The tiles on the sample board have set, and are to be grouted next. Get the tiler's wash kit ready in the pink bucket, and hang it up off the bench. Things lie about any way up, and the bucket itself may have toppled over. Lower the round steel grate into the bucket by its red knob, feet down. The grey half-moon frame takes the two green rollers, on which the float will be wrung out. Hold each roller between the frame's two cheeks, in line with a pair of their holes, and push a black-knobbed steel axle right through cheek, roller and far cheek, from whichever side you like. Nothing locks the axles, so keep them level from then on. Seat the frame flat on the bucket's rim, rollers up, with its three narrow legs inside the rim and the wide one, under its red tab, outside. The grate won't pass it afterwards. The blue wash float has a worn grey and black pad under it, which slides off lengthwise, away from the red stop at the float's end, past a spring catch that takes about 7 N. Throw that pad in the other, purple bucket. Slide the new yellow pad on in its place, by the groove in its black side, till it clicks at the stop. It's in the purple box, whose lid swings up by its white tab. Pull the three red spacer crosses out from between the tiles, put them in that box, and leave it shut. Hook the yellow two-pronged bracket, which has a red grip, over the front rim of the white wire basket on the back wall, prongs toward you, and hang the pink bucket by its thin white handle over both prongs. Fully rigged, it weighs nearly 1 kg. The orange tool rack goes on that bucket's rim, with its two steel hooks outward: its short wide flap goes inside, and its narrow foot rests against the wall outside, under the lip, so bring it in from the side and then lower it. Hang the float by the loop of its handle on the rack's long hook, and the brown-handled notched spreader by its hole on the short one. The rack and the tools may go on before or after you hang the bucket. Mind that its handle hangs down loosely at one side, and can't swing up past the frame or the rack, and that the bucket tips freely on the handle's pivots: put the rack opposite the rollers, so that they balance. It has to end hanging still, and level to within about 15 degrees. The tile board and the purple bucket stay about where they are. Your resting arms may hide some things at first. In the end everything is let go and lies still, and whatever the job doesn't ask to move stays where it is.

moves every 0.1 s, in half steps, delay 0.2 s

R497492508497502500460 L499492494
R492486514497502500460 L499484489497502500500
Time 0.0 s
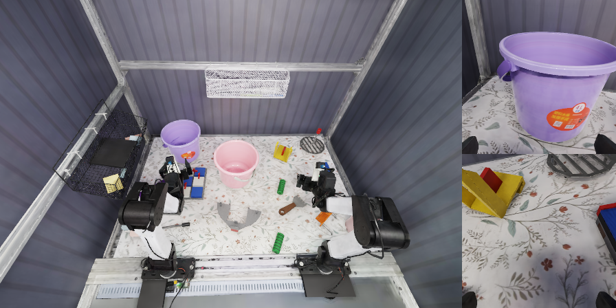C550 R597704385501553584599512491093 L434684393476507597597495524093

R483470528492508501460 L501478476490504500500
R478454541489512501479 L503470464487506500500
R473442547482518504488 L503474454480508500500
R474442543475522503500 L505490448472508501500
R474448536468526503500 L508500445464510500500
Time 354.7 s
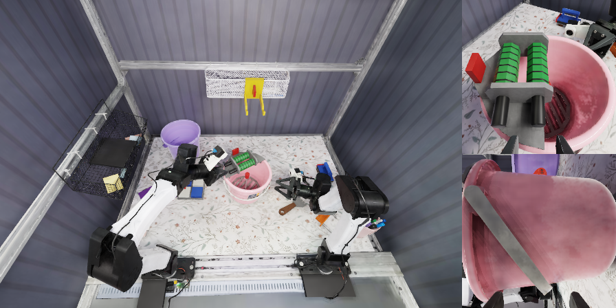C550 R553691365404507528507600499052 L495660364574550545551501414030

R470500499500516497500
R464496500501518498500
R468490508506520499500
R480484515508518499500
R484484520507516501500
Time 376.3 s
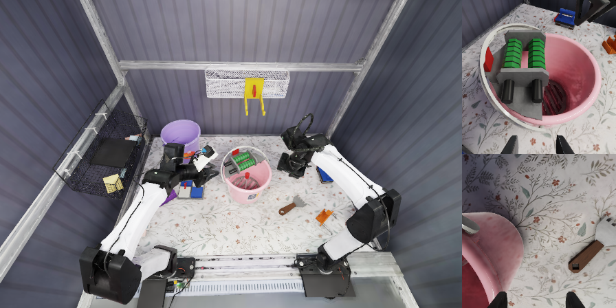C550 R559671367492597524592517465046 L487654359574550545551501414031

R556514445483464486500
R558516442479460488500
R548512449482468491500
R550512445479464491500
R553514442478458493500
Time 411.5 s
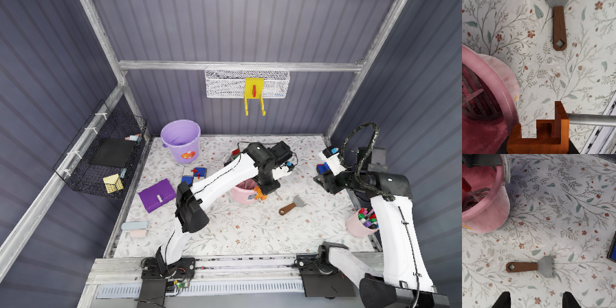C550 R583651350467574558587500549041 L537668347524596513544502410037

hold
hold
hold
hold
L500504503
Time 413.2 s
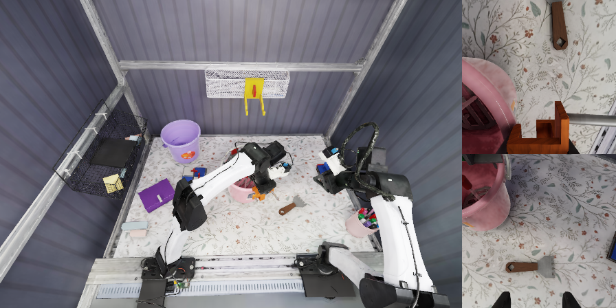C550 R583651350467574558587500549041 L536673349526596508539497408037

L482488526512496501490
L483490525512496501490
L483494525512496501490
L483502525512496501490
L484510523513496503490
L484516523510496503490
L486522525509494505490
L486526525509494507490
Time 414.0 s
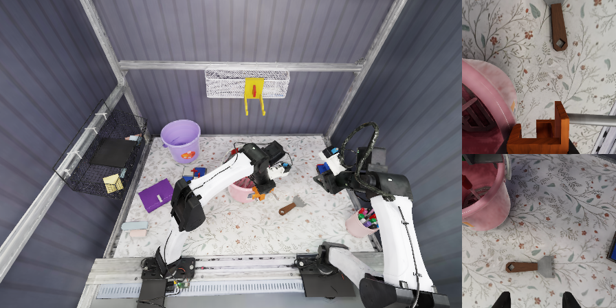C550 R583651350467574558587500549041 L536673349528596509538497408037

L485530526509494507490
L482534526509494507490
L480534525508494509490
L477528526510494510490
L473520525509492512490
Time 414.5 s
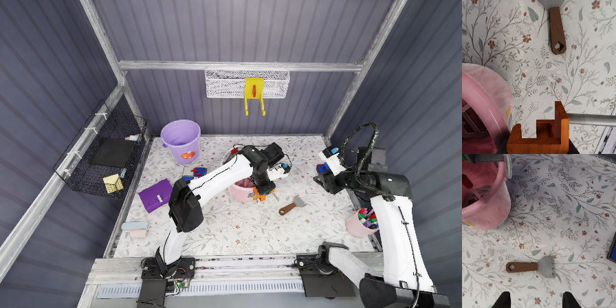C550 R583651350467574558587500549041 L537675349530595509537496407037

L473514525509492512490
L473512525509492512490
L474512523509492512490
L474512523509492512490
L474512523509492512490
L474512523509492512490
L473512525509492512490
L474512523507492511490
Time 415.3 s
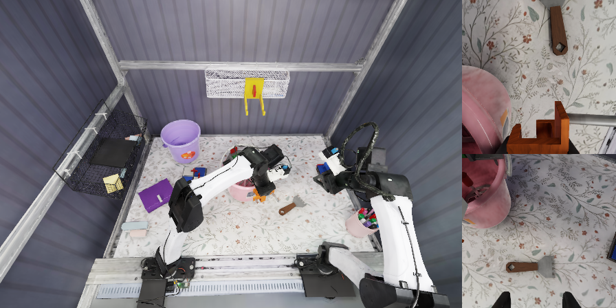C550 R583651350467574558587500549041 L537677349530595509537497407037

L477510520507494508490
L479510517507494508490
L482508514505496507490
L485502513505496507490
L486500512506496505490
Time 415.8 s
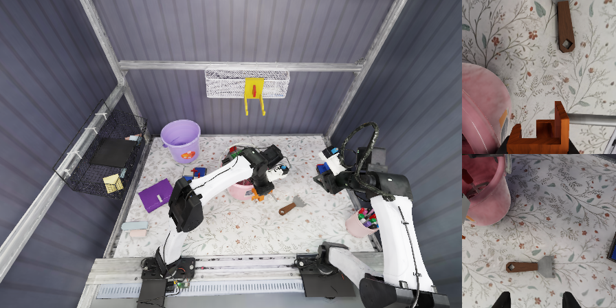C550 R583651350467574558587500549041 L536678351528595511539499408037

L486500512505496504490
L486500512503496505490
L486500512503496505490
L486500512505496504490
L486500512505496504490
L486500512503496505490
L486500512503496505490
L486500512505496504490
L486500512505496504490
L486500512505496504490
L486500512503496505490
L486500512503496505490
L486500512505496504490
L486500512505496504490
L486500512505496504490
L486500512505496504490
L487498510505496504490
L488498509505498504490
L492496507
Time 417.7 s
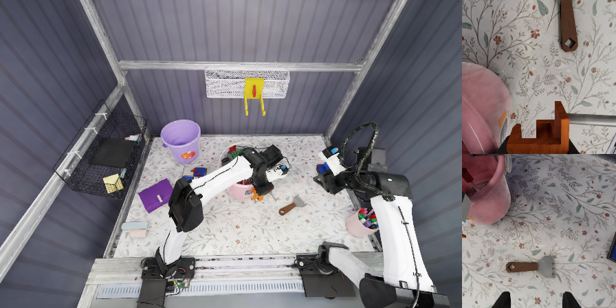C550 R583651350467574558587500549041 L535679351527596512539500408037

L493496505
L492496504
L493496502
L493496502
L495494503
L493494502502498501514
L495494503502498501514
L495494503502498501513
L496494502
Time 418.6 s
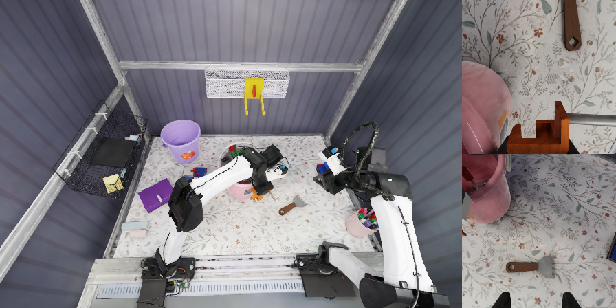C550 R583651350467574558587500549041 L535679352526596513540501408043

L496494499
L496494499
L496494499
L496494499
L497494500
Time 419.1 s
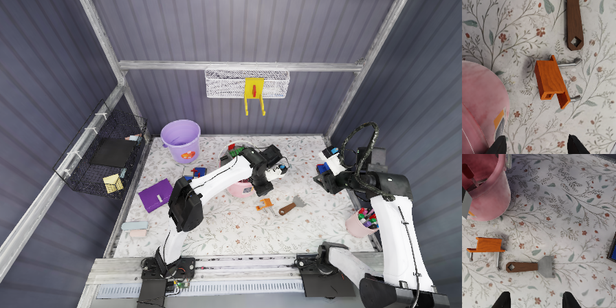C550 R583651350467574558587500549041 L535679352526596513540502408049

L497494500
L497496500
L497494500
L497496500
L497496500
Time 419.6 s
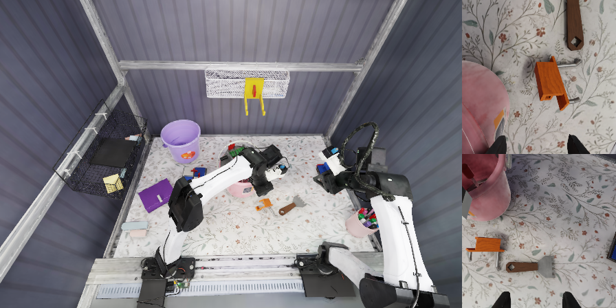C550 R583651350467574558587500549041 L535679352526596513540502408049

L496496499
L496496499
L497496500
L497496500
L496496499
R511502493504504498500 L498492496
R521506486505508497500 L501490493
R542512469509516489500 L503482487
R556512458514520483500 L502474481501502498500
R546508465512514484500 L504472482
R546514460510516480500 L507460478
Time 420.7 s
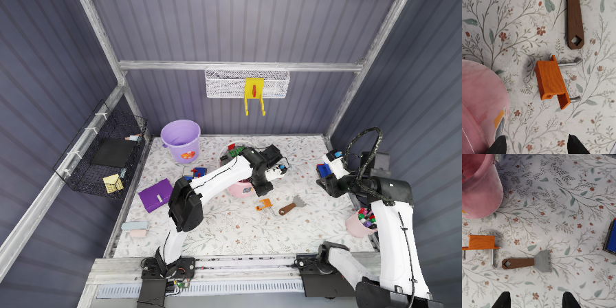C550 R588653347472574561590498543041 L534679352525596513540502409049

R549522454509518476500 L508446473502502494500
R542524459506516479500 L509444472502502494500
R536524460504514478500 L513450464501502496500
R534522460504514478500 L516458457500504497500
R530524465502512481500 L532484446502504507508
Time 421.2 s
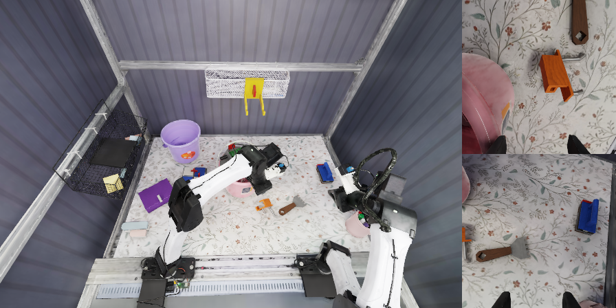C550 R597656338490570570595485528041 L532676353522596515542505409049

R522518472501510483500 L548510441502506514508
R508508486500502487500 L559544450503504522505
R503504492499498492500 L562578463501502528500
R504500495499500494500 L547576473499500527500
R504500495 L538568481501500524500
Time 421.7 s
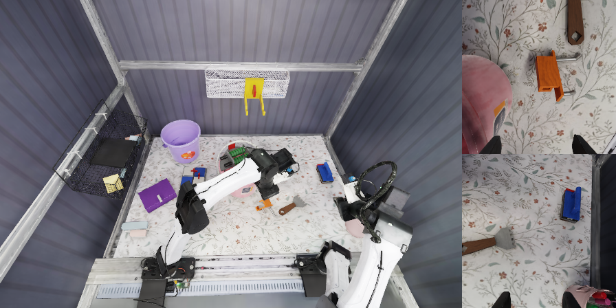C550 R601659333501569572595477521041 L537676348513597521540514409057

R502500497 L534552486502500520500
R502500497 L534546489503502515500
L528538481499502512500
L520538478497504510500
L519532476497504508500
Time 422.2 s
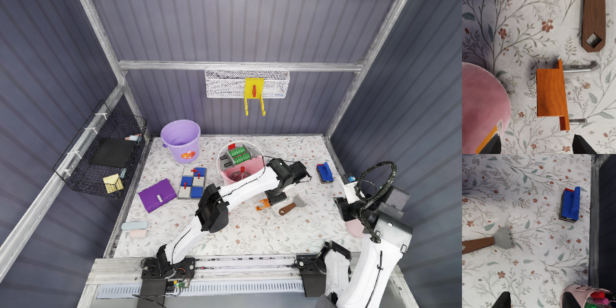C550 R601659333501569572595477521041 L543690351497597526538525411057

L523530477497504508500
L525530474495504506500
L524530473495504503500
L517526468493504505500
L517524468493504505500
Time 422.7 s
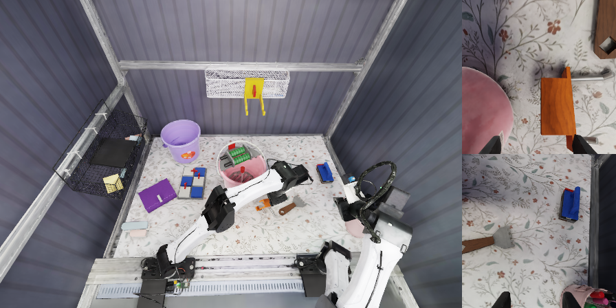C550 R601660333502569572595476521041 L544694353492596528537529411057

L519530469493504505500
L519532469493504505500
L519526466493504502500
L519518466492504501500
L520512465493504499500
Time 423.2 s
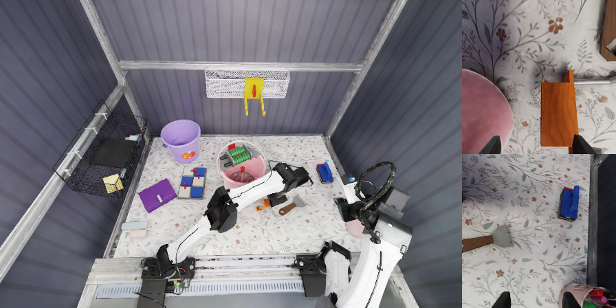C550 R602660333502570572595475521041 L544697354489595528536530412057

L520512465493504499500
L520514465493504499500
L520514465493504499500
L519514466493504499500
L519514466493504499500
L520514465493504499500
L520514465493504499500
L520514465493504499500
L520514465491504498500
L520514465491504498500
L517512468491504498500
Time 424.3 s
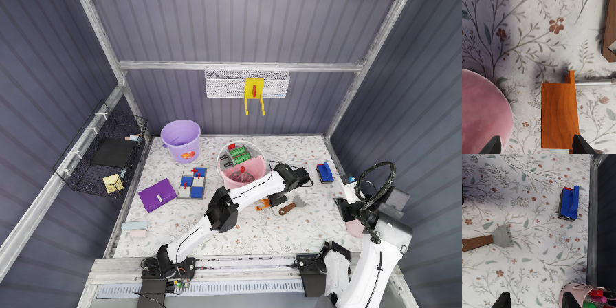C550 R602660333502570572595475521041 L544697353488595529535531412057

L513510474491502498500
L511510476493502499500
L511510476491502498500
L511510476491502498500
L513510477491502498500
L513510477491502498500
L513510477491502498500
L511510476491502498500
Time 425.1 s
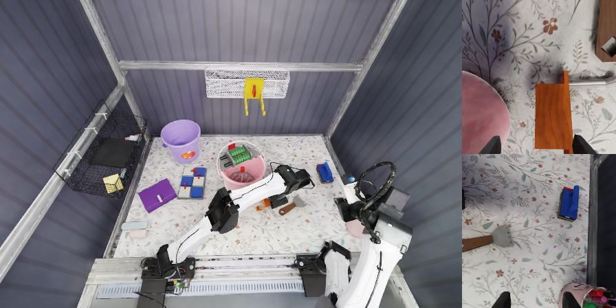C550 R602660333502570572595475521041 L545697352488595529535531411057

L511510476491502498500
L511510476491502498500
L511510476491502498500
L511510476491502498500
L511510476491502498500
L510508477494502498500
L509506482
L506504489
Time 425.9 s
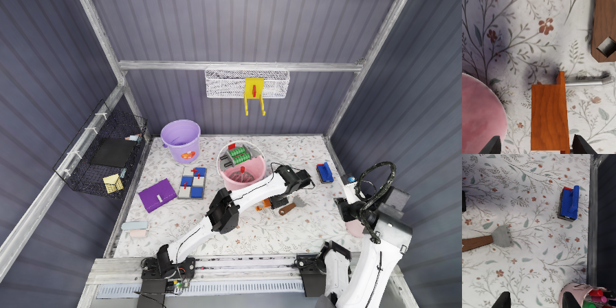C550 R602660333502570572595475521041 L545698351489596527534529411057

L501502496
hold
hold
hold
hold
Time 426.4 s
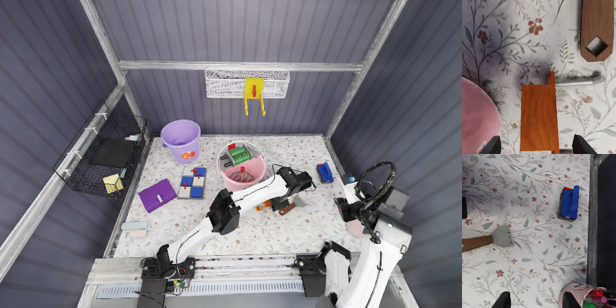C550 R602660333502570572595475521041 L546699349489596526534528410057

hold
L503494502
L504492501
L503492502
L502492501
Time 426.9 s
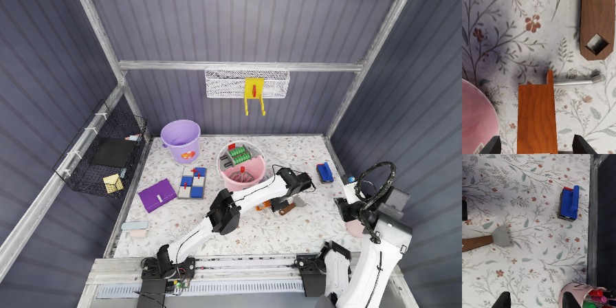C550 R602660333502570572595475521041 L545700349488596525534528410057

L502498504
L499506507
L499518512501498498500
L498526516
L500526520
L502522520
L506504522503500492500
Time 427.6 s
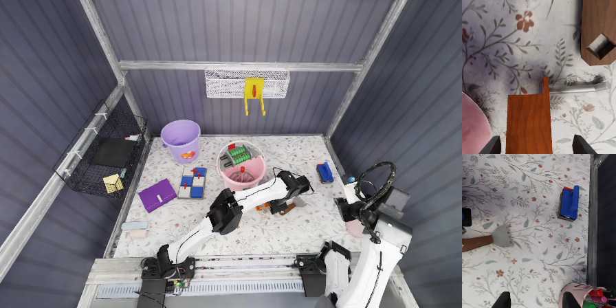C550 R602660333502570572595475521041 L545707349485596524533527410057

L507492526506500489500
L504494524505500491500
L500498520504500495500
L501488518504502495500
L502488517505502494500
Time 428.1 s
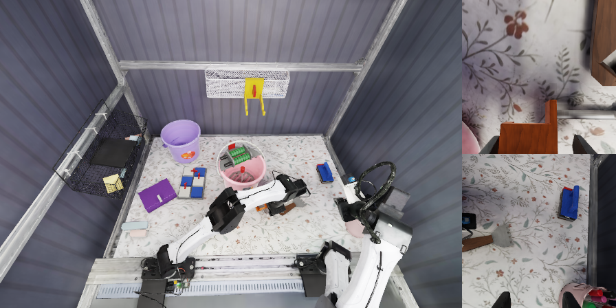C550 R602660333502570572595475521041 L545713350485596523534527410057

L499494517504502495500
L496494518
L500486520504500495500
L501484518504500495500
L499484514
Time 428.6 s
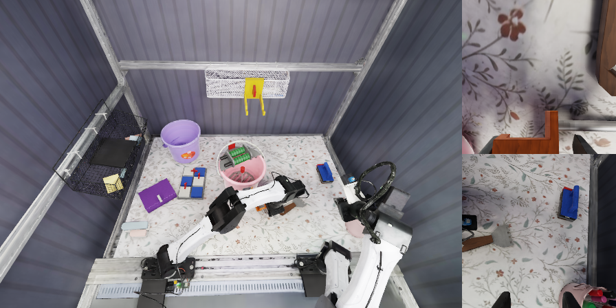C550 R602660333502570572595475521041 L544716350486596524534527410057

L497484513
L497484513
L497484513
L497482513
L497482513
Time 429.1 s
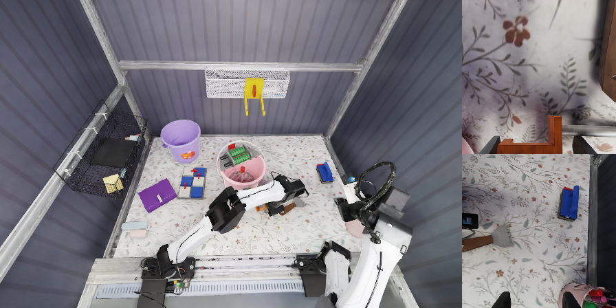C550 R602660333502569572595475521041 L545716351487596524534527410057

L497482513
L497482513
L497482513
L497482513
L497482513
L499482512
L499482507
L502484504
L503484502
L503484502
L503486502
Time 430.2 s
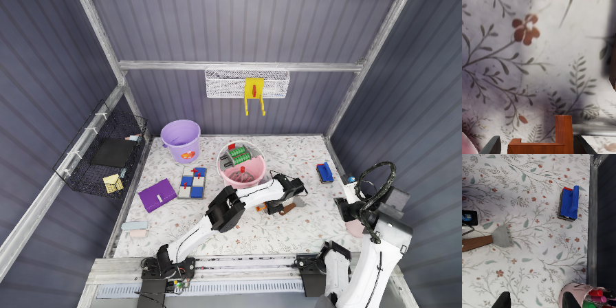C550 R602660333502569572595475521041 L544716352487596524534527410057

L503486502
L503486502
L503486502
L503486502
L503486502
L503488502
L503488502
L502488501
L502490501
L502492501
L502494501
L502496501
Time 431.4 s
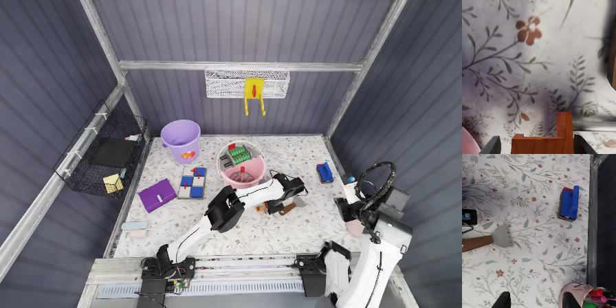C550 R602660333502569572595475521041 L544715353487596524534527410057

L502496501
L502496501
L502496501
L502496501
L502496501
L502496501
L502496501
L502496501
L502496501501502498460
L502496501501502498460
L500496500501500498461
L498498499500500500464
L498500499500500500464
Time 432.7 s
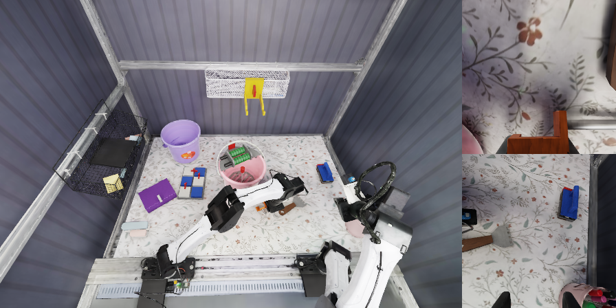C550 R602660333502569572595475521041 L544714353488596525534527410036

L498500499500500500464
L498492499
L500482500
L500464500
L502446501
L500422490501502496490
L497408478501502493490
L497408462500502484490
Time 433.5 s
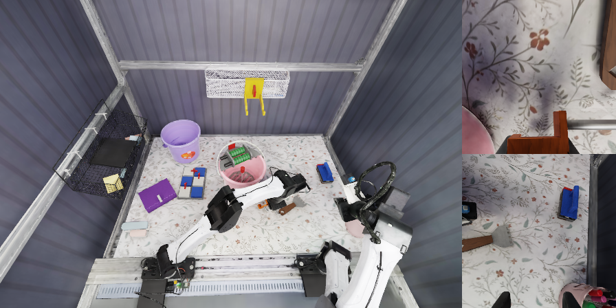C550 R602660333502569572595475521041 L547706354492596527535528411036

L505404455500502474490
L511412447501502463490
L523424444502504456490
L527440453501502450490
L532444466502502446490
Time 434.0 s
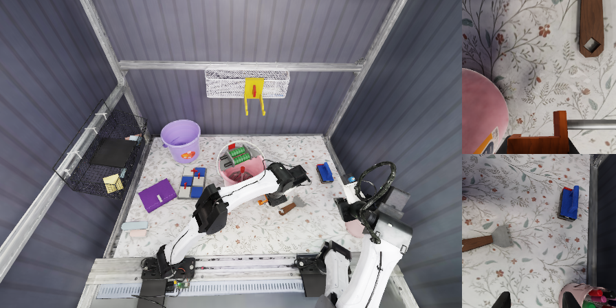C550 R602660333502569572595475521041 L543687347505596528538524411036

L529450482503500441490
L527450491504502440490
L522452504503502438490
L518450519505502438490
L507454536504502442490
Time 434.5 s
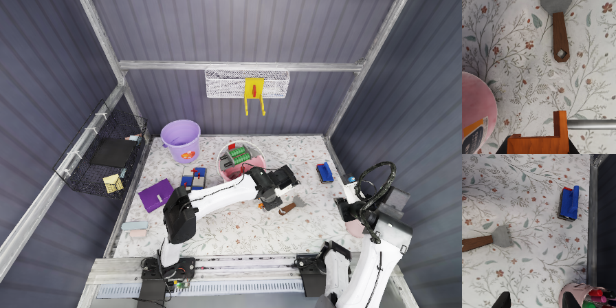C550 R602660333502569572595475521041 L541678341530591530541516410036

L505458542505504448490
L514464534505508458490
L516472528506510467490
L516478522505510474490
L511482519504510478490
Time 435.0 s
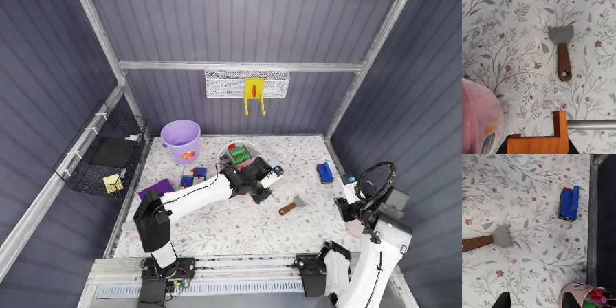C550 R602660333502569572595475521041 L536672348553578533547505412036

L508482519505508481490
L510484513504508482490
L511486511504506485490
L510488513503506487490
L509490512503506487490
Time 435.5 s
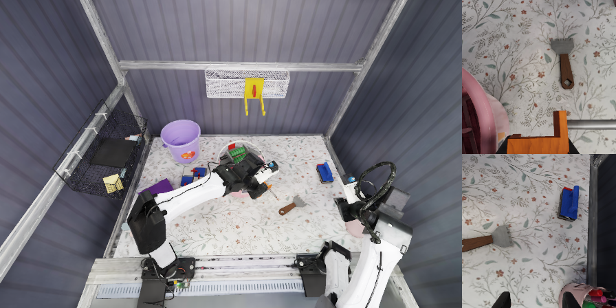C550 R602660333502569572595475521041 L534670351559574532546502411036

L508496509501506488490
L510502503501506493490
L517500501501506493490
L517498501501506493490
L517498501501504493490
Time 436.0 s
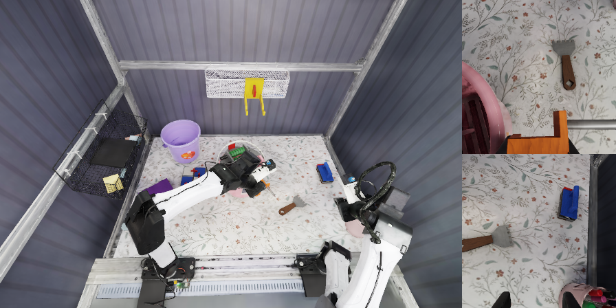C550 R602660333502569572595475521041 L533670352560573532546501411036

L516498502502504494490
L516498502502504494490
L516498502502504494490
L516498502502504494490
L516498502502504494490
L516498502502504494490
L512502501
L508506499
